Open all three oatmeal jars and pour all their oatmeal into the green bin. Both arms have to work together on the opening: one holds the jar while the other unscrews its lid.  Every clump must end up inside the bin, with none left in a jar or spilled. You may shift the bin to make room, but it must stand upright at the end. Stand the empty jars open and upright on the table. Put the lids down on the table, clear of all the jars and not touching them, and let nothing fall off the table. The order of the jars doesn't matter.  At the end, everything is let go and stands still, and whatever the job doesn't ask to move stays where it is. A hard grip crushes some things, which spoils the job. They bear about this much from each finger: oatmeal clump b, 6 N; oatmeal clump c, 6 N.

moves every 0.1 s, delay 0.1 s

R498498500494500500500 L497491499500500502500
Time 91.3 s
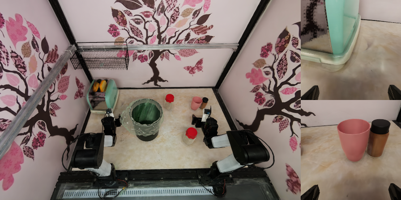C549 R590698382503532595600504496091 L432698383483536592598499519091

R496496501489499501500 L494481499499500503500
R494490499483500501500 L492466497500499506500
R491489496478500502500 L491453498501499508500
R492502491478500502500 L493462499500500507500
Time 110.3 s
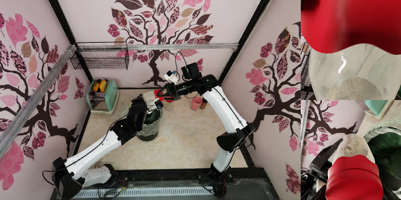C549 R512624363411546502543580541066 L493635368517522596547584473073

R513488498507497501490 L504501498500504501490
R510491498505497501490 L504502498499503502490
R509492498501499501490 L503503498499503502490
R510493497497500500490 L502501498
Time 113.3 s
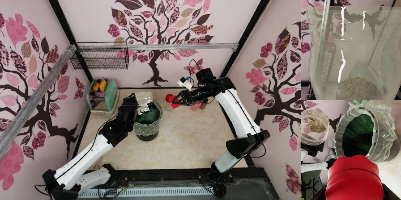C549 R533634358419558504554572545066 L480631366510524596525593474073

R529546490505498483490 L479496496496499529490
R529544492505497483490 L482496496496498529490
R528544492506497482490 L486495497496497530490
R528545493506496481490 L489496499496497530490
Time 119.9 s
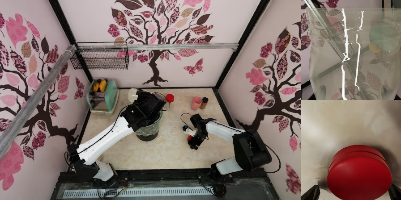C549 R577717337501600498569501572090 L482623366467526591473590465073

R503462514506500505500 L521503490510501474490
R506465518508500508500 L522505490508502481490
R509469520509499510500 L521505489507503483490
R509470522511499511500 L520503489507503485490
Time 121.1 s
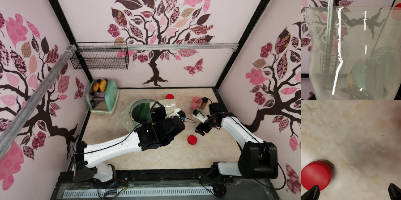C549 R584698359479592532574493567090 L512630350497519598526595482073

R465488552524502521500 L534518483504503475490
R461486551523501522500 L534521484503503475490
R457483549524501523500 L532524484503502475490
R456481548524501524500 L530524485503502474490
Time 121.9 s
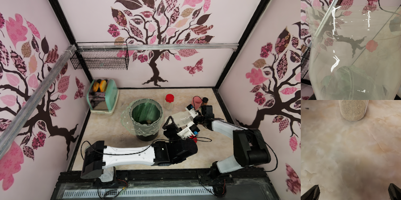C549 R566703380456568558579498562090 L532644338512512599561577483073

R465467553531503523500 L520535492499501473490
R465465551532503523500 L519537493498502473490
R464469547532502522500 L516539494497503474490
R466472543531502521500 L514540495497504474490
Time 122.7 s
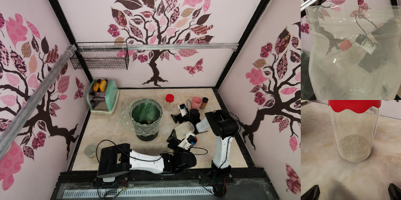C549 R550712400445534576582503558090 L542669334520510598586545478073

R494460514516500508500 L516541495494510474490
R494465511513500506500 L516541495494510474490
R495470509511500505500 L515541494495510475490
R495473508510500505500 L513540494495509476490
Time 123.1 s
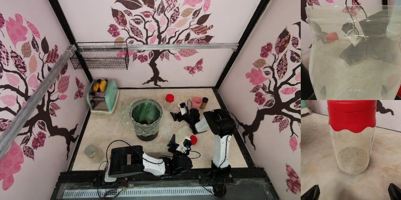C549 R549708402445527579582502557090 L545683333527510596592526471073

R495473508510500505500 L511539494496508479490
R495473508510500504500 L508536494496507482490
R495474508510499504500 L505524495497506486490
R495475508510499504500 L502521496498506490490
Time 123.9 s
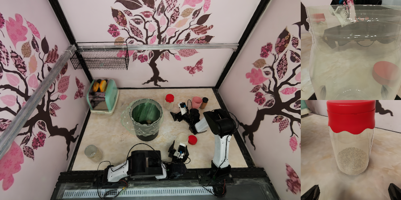C549 R549708403445527579582502557090 L548702332534507594594504465073

R495475508510499504500 L500511498499504498490
R495475507509499504500 L499511498499504498490
R495475507509499504500 L499513498500503500490
R495477506509499504500 L499515498500503500490
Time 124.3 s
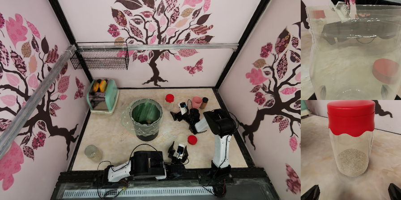C549 R549707403445525579582501557090 L548705332535506594594501465073

R496479505508499504500 L499514498500503501490
R496480505508499504500 L500512498500504500490
R496481505507500503500 L501508498500504500490
R496482505507500503500 L501508498500504501490
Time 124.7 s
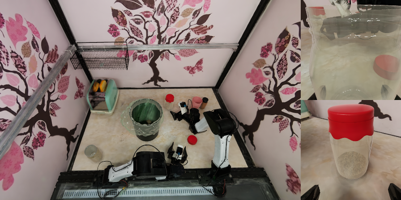C549 R549706403445524580582501557090 L548708332535506594594500465073

R496483505506499503500 L501507498499503502490
R496483505506499503500 L501507498499503503490
R497483505506499503500 L500507498500503503490
R497484504506500503500 L501507498500503503490
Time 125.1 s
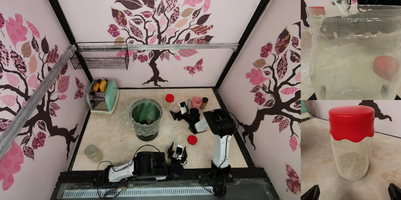C549 R548705404444523580582501557090 L548708332535505594594499465073

R497484504506500503500 L501507498500503503490
R497484504506500503500 L501507498500503503490
R497484504506499503500 L501507498500504503490
R497484504506499503500 L501507498500504503490
R497485504505499503500 L501507498500504503490
R497486503505500502500 L500507498500503503490
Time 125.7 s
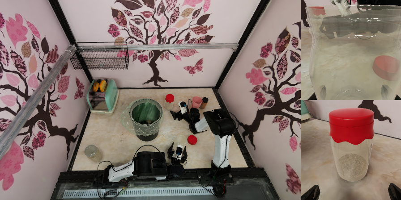C549 R548705404444522580582501557090 L548708332535505594594499465073

R498487503505500502500 L500507498500503503490
R498487503505500502500 L500507498500503504490
R498487503505499502500 L500507498500503504490
R498488503504499502500 L500507498500503504490
R498488503504499502500 L500507498500503504490
R498488503504500502500 L500507498500503504490
R498488503504500502500 L500507498500503504490
R498488503504500502500 L500507498500503504490
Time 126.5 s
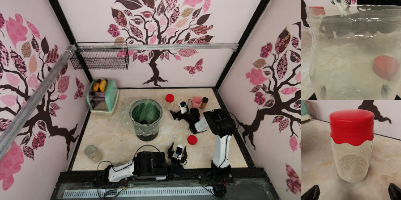C549 R548704404444522580582501557090 L548708332535505593594498465073

R498488503504499502500 L499507499499502503490
R498488503504499502500 L499507499499502503490
R498488503504499502500 L499507499499501503490
R498488503504500502500 L499507499499501503490
R498488503504500502500 L499507499499501503490
R499489503504500502500 L499507499499501503490
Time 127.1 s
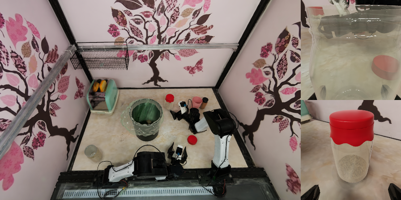C549 R548704404444522580582501557090 L548708332536505593593499464073

R498489502504500502500 L499507499499501503490
R498489502504500501500 L499507499499501503490
R498490502504500501500 L499507499500501504490
R498491502504499501500 L499507499500501504490
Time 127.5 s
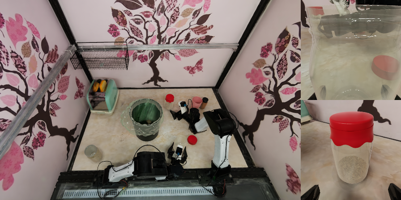C549 R548704404444521580582501557090 L548708332536505593593498464073

R498490502504499501500 L499506499500501504490
R494497508506499503500 L499506499500501504519
R489504513508500504500 L499506499500501504519
R484509519509500506500 L499506500500501504517
R481511519509499506500 L500498501
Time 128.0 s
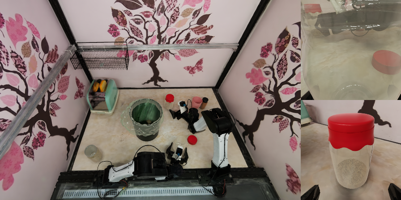C549 R546706407443518581582500557090 L548711331538507592592502462090

R482500523511500507500 L498491494499499499500
R483492526512501507500 L496485486497499500500
R486488523511501506500 L491476476495499502500
R488489518509501505500 L488467470494498502500
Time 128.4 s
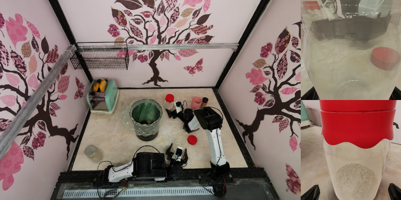C549 R540710414442509581581500559090 L547711328539510591592503460090

R494493510505501504500 L489467480495496499500
R495495508503501503500 L482465486497493497500
R495497508502501502500 L473468487498491498500
R496498507 L474471491499491498500
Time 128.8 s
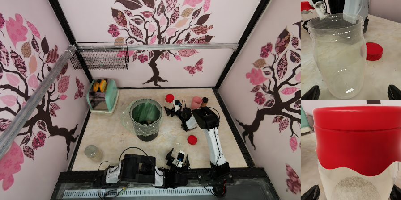C549 R537708418442504581581500558090 L545705318542518589590504456090

R498500504501501501460 L472463490501492496500
R499503501500501501460 L469460491502491496500
R500504500500501501460 L469463494503491496500
R500503500500501500460 L471455496503492494500
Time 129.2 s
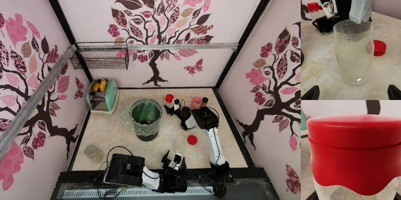C549 R536707419442502581581499558074 L538699313540522589591506458090

R500504500500501500460 L469453500503492494500
R500504500 L467448502503492494500
R500504500 L475456503503493494500
R500504500 L480456509501493495500
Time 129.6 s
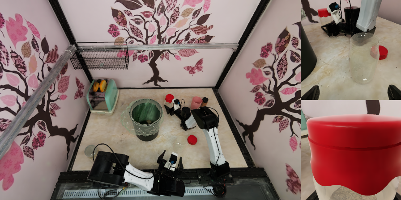C549 R536707419442502581581499558074 L531689311538522590592504460090

R500504500 L484453514498494495500
R500504500 L487443517496494493500
R500503500 L493448514496495491500
R501499500 L493451516495496492500
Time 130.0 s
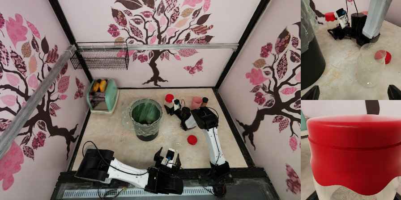C549 R536707419442501582582499558074 L527679313536525590593502462090

R502495499 L493455519493498495500
R503491499 L492448524491498493500
R503491499 L495451518494498492500
R502477498499500497490 L491446521492500491500
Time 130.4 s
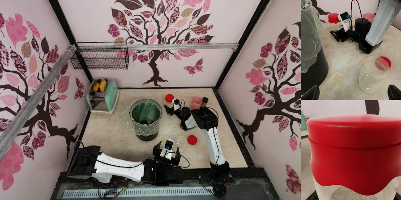C549 R536707419442501582582499558074 L525669318535532588593497464090

R501463498500501495490 L487442526489501492500
R499445494504501490490 L479430535486502490500
R497428492509501486490 L474422536485504487500
R496419487513501481490 L469428530485508487500
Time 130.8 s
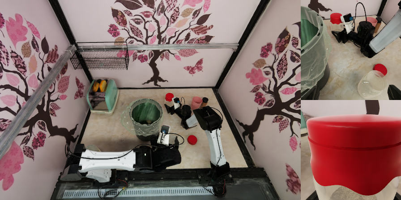C549 R537701418443507582582496557074 L522655327537542583593485466090

R497420483514501478490 L466435526485510487500
R499426480513501475490 L464441522486513486500
R502433479512502473490 L464441518488516483500
R502443480509502475490 L470449511491517483500
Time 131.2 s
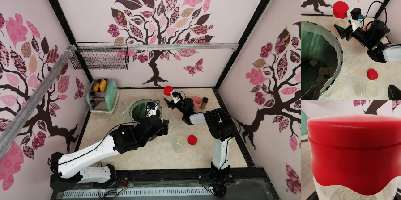C549 R534677414445506583579473555074 L510638340545552573589467468090

R501449481508502477490 L479453505495517483500
R499452483507502479490 L486457501498517484500
R500461489506501485490 L494463497501514487500
R499456487508502486490 L493460501504512487500
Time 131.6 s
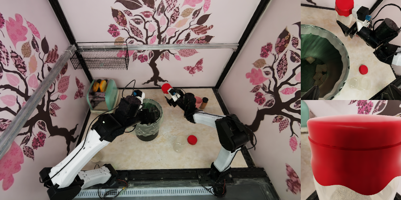C549 R533665409447513584571453552074 L500631346558555561581451467090

R498450484509502486490 L492459506505511487500
R495442480510502485490 L488456512505511487500
R491433476513502485490 L487455515505510487500
R491432474514503484490 L490455514505512488500
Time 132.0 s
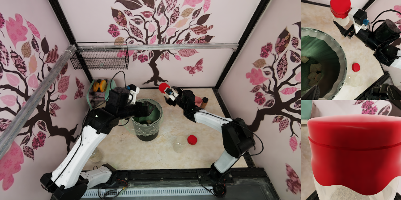C549 R530657405450519585563441550074 L496626350567552553573441466090

R493442475512503485490 L492458511506511489500
R493449475511505484490 L492460513505511490500
R492452474512506483490 L491461515504511491500
R495456477511506485490 L492463514505509492500
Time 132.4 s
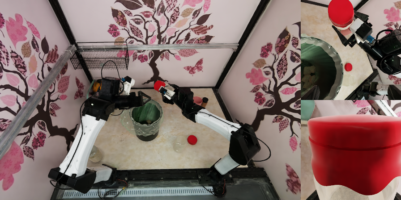C549 R524645398454519587552427544074 L492620357575548545565432466090

R494454475512506486490 L491467518504509493500
R496453477512507488490 L492471518502509494500
R501456482511506492490 L492473516504507495500
R503459483511505495490 L495481514503507496500
